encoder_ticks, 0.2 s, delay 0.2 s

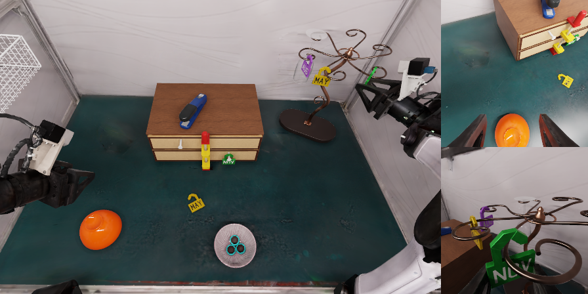R joints -29 103 75 29 -63 1, 489 -405 305, 84 55 0, 55 -84 0, 42. L joints 15 50 55 -53 27 27, 249 294 237, 69 -28 -67, -38 -93 0, 56. Camera -20 -4 688, 61 -3 -79, 0 -100 3
1721,3224,2897,2378,1330,2054,42,2223,2615,2678,1440,2356,2356,56

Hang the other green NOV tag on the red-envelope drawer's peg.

1728,3173,2828,2400,1334,2053,38,2223,2615,2678,1440,2356,2356,56
